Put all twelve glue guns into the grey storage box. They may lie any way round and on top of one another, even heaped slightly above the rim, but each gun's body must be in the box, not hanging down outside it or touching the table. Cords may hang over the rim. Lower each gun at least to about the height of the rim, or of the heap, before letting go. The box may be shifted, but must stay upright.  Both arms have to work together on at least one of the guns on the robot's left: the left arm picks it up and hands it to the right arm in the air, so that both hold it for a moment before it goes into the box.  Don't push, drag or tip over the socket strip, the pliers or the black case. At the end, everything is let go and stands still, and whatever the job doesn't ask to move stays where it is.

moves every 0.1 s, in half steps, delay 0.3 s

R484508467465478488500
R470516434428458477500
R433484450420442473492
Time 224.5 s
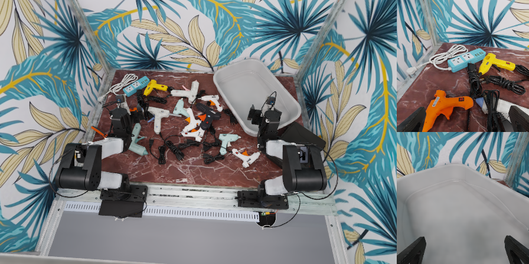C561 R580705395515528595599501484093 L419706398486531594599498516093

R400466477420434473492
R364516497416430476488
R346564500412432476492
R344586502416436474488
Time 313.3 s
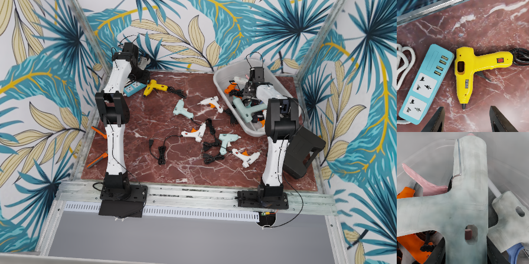C561 R578726435519577561595501469040 L431717446514592536593500464050

R501522486492500499490
R501520486492500501490
R499520486492500501490
R499520486490500501490
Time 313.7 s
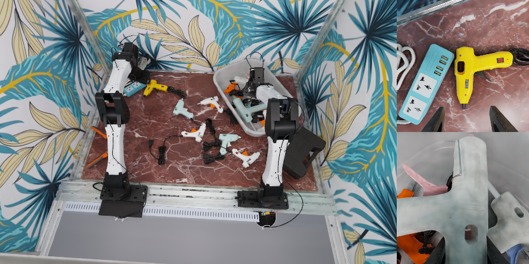C561 R579726436520576561595501468040 L431717446514592536593500464050

R497520486490498501490
R499520486490498501527 L505526510
R499520486490498501527 L509550519498500500500
R497520486490498501524 L511578521496502500500
R491508491494496502500 L513606521494502500500
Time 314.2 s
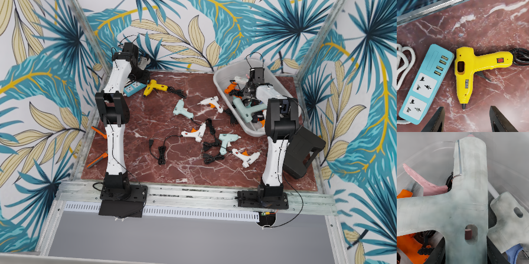C561 R579726436521576561594501467041 L431717446514592536593500464050

R491508493496496502500 L511614513492502501500
R492506495 L509610507492500501500
R492506495 L508596501492502501500
R492506495 L508588499494502500500
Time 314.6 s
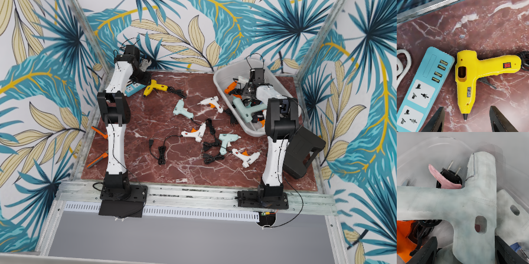C561 R580727435522577560594500466065 L431723448514592536593500464050

R494506494 L508568499
R494506494 L508552499
R494506494 L508538503
R494506494 L508534501
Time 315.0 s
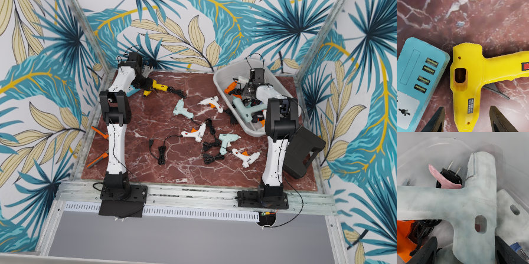C561 R580727435522577560594500466065 L431734448513593533593499464050

R494506494 L508536497
R494506494 L508536495
R494506494 L508534495494500500500
R494506494 L508528493
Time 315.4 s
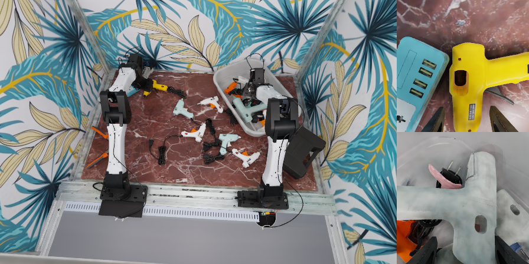C561 R580727435522577560594500466065 L431735448513593534593500464050

R494506494 L506514496
R494506494
R494506494
R494506494
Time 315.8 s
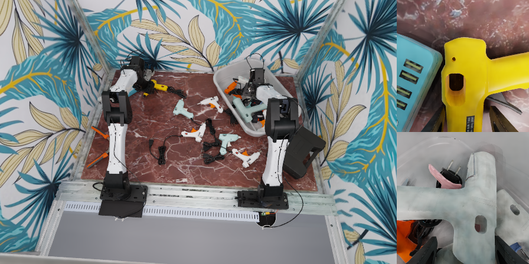C561 R580727435522577560594500466065 L432740448514594532593499463050

R494506494
R494506494 L500498500500500500460
R494506494 L500498500500500500460
R494506494 L500498498498500500468
R494506494 L500498498500500500468
